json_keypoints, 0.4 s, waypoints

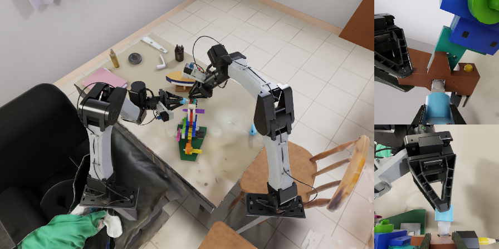R 397 17 149, -9 72 -69, 98 -6 -20, 23. L 392 63 106, 18 -98 -7, -30 1 -95, 24. Camera -189 0 857, 53 3 -85, 5 -100 -1
{"right": {"points": [408.3, -69.4, 231.3, 375.8, 18.3, 153.2, 418.1, 15.5, 144.5]}, "left": {"points": [371.2, 181.1, 114.5, 385.7, 63.6, 85.3, 399.1, 63.1, 127.6]}}

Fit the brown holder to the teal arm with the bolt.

{"right": {"points": [409.7, -71.9, 228.9, 390.4, 13.6, 146.3, 410.0, 11.8, 142.4]}, "left": {"points": [371.3, 191.6, 111.0, 392.4, 74.4, 93.1, 398.6, 74.3, 112.1]}}
